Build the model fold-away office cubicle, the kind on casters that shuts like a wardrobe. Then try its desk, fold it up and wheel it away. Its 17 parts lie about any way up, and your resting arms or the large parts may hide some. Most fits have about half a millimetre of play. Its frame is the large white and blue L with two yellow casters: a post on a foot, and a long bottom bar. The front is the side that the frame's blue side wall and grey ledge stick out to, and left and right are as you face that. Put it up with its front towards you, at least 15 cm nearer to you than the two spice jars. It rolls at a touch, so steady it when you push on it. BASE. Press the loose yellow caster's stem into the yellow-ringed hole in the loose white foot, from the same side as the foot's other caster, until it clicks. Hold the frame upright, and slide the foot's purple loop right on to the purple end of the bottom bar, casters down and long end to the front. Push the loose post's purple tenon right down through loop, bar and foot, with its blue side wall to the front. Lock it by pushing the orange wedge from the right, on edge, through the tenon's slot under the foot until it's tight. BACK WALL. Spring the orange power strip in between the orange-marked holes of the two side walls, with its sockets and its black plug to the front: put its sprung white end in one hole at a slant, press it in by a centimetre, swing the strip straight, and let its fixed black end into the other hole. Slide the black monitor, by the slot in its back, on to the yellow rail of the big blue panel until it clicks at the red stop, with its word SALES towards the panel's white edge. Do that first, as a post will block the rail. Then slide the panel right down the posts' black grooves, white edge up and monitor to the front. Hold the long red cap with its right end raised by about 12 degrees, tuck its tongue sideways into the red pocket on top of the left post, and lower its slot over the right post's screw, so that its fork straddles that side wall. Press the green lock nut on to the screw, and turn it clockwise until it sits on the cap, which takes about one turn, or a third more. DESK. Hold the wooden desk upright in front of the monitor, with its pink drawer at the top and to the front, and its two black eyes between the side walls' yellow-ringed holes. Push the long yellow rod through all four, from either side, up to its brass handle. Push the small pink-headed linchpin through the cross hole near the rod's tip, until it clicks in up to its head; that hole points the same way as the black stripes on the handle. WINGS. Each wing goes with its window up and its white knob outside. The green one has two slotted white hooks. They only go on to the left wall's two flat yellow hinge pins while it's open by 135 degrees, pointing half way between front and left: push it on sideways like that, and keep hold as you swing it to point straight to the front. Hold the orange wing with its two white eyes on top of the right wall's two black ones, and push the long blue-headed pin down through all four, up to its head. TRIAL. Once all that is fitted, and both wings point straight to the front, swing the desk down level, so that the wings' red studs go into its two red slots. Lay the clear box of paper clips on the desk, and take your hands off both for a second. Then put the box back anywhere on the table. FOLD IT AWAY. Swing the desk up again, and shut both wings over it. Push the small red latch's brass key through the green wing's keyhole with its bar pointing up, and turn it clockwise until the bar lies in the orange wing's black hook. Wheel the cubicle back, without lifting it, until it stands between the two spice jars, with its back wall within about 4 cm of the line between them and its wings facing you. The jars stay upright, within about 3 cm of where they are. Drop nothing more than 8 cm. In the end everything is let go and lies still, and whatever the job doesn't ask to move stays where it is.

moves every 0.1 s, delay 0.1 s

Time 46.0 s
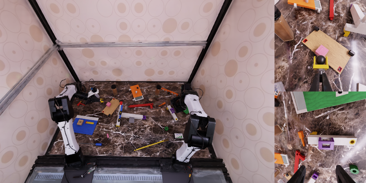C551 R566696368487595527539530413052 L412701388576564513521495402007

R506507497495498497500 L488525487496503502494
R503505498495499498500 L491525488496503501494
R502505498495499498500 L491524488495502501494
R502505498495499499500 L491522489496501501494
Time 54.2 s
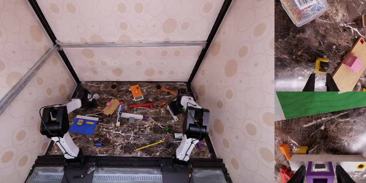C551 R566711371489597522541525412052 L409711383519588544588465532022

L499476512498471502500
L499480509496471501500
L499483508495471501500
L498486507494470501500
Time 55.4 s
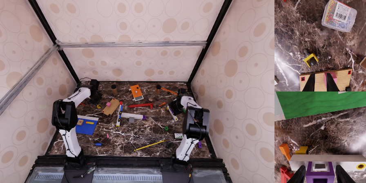C551 R566711371489597522541525412052 L412704388492597525536480591022

L501494494490472502500
L501494494489472503500
L501494492489472503500
L502494491489473503500
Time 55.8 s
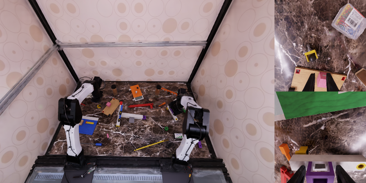C551 R566711371489597522541525412052 L414703389488598513510488599022

L500497488490478503500
L499501488491483503500
L498504488492486503500
L498505492494489503500
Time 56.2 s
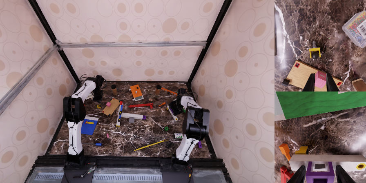C551 R566711371489597522541525412052 L414704388486599502490496599022

L499504494496491503500
L499500496497495503500
L499497497498497502500
L499496498
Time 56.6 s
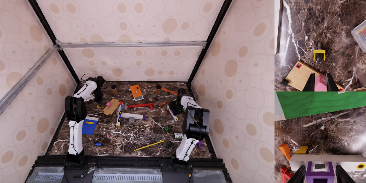C551 R566711371489597522541525412052 L414706387486599498484499599022

L499496498
L499496498
L499497499
L499499498
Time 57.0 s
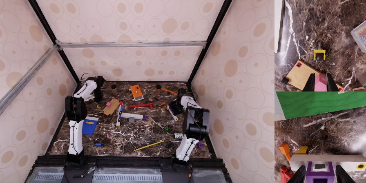C551 R566711371489597522541525412052 L414705387486599498483500598022

hold
hold
hold
R500500500501500501460
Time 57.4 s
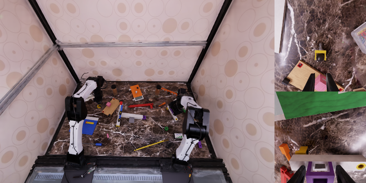C551 R566711371489597522541525412052 L413705386485599497483500598022

R500500500501500501460
R500500500500500500465
R500500499500500500464
R500500499500500500464
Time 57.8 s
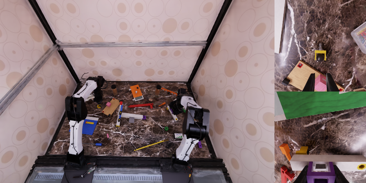C551 R566711371489597523541525412038 L413705386484599497483500599022

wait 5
R500492499
R500485499
R500478499
R501470502
R501471505
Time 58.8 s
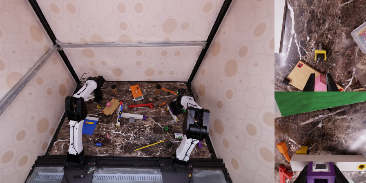C551 R565710369488598519541522411038 L413705386484599497483500599022

R502475509504500500490
R501482507504500500490
R501486507503500500490
R501486508504500500490
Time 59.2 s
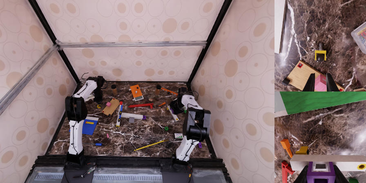C551 R565707369488597519541522412038 L413705386484599497483500599022

R501486508504500500490
R501488508504500500490
R501490506503500500490
R500495504
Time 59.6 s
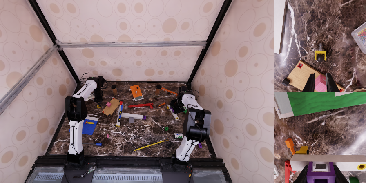C551 R566704371489597522541525412038 L413705386484599497483500599022

hold
hold
hold
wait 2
L497511500499502495522
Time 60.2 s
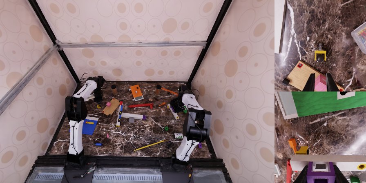C551 R566704371489597522541525412038 L413705386484599497483500599022

L495520499498503491522
L495521499498503489512
L494518503500502491500
L497515505502502493500
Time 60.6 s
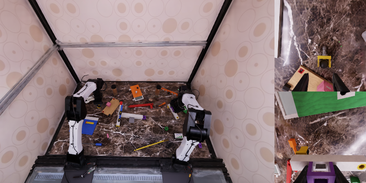C551 R566704371489597522541525412038 L412711385490599494485505599043

L500515504502502495500
L501513503502502496500
L499508505502501497500
L498506505502500497500
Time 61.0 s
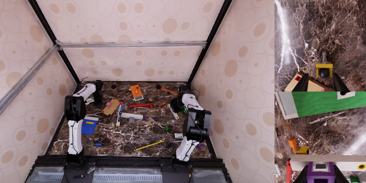C551 R566704371489597522541525412038 L412716384492600494487505599043

L498507504
L498509502
L497510501
L497507502
